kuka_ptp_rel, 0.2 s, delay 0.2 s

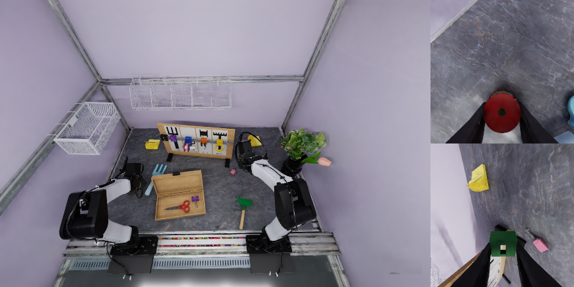R joints 17 91 58 -17 13 104, 410 -225 113, 66 -5 -75, -75 3 -66, 38. L joints 5 85 35 -16 -19 -36, 288 379 16, 35 35 -87, 70 -71 0, 47. Camera -120 -66 886, 63 0 -77, -1 -100 -1

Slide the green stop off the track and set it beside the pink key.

R: PTP_REL {A1 -1.40, A2 4.60, A3 5.87, A4 -8.68, A5 -2.95, A6 -0.92}
R: GRIP(34.6)
L: GRIP(40.3)
